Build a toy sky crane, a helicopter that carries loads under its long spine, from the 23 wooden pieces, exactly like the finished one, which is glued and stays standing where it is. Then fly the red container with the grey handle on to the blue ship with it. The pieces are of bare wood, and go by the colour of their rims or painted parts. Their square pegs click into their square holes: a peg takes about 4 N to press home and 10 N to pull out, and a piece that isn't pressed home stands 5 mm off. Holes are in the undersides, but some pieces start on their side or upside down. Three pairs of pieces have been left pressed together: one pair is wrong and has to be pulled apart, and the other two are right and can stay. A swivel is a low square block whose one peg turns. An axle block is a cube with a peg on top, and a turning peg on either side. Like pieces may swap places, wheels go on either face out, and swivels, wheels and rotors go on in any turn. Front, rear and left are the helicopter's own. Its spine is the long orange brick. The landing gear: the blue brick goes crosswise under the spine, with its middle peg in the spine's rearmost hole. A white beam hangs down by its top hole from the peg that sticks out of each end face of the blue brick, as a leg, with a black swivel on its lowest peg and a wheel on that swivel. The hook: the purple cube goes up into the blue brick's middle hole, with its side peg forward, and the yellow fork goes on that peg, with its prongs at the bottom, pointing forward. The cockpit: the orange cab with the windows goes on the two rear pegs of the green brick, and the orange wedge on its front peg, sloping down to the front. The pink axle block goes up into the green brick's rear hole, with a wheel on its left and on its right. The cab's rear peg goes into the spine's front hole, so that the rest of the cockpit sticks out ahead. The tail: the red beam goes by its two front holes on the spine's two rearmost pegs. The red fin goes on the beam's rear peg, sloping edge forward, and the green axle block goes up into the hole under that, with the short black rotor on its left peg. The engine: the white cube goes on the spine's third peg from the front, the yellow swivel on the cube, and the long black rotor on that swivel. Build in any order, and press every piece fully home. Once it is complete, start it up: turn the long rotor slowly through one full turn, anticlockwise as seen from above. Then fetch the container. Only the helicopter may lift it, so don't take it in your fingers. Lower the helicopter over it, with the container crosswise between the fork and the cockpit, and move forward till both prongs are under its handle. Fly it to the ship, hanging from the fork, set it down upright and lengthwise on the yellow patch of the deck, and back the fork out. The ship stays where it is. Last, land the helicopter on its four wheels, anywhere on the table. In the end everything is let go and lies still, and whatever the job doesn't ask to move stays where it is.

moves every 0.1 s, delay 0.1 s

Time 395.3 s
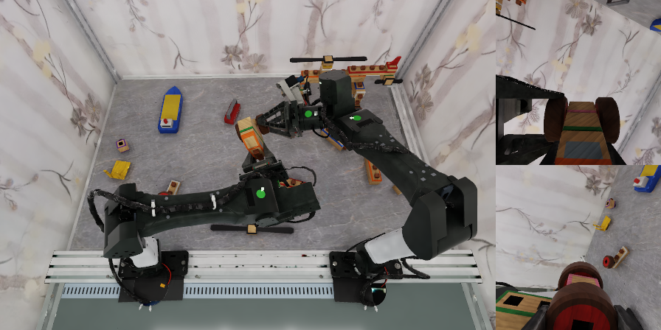C563 R505650355404527507528591532051 L502654340487518598408534482031

R502495501 L497502500499500503490
R502495501 L498502500499500503490
R502495501 L498502500
R501495501 L498502500
R501496501 L498502500
R501496501 L498502500
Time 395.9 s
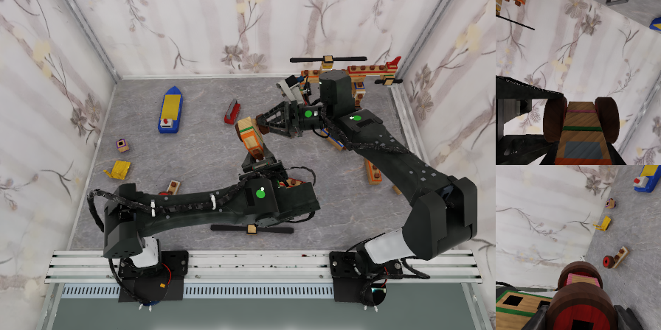C563 R505650355404527507528591532051 L502654340487518598407533482031

R501496501 L499502500
R501496501 L499502500
R501496501 L499502500
R501498500 L499501500
R500500499500500500490 L500500500500500500490
R500500500500500500519
R500500500500500500519
R500500500500500500517
R494500491499495501500 L504499501501500497490
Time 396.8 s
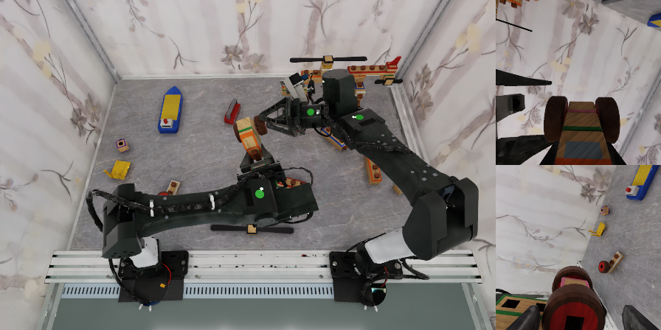C563 R507650358405529513531590531068 L500654339486519597406528482031

R489500485498492502500 L507500502501500495490
R489500484498492502500 L507500502501500495490
R492500486498493502500 L506500502501500496490
R496500491498495502500 L505500501501500497490
R511498494499497501500 L504500501
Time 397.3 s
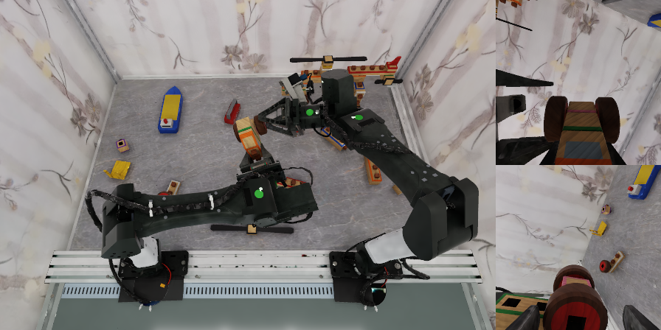C563 R506649356404527510529590532069 L501654339487518597407531482031

R525496496 L503501501
R536491504 L502501501
R541486511
R537490497 L501497506496499500490
R534502480497498498500 L501493511493498498490
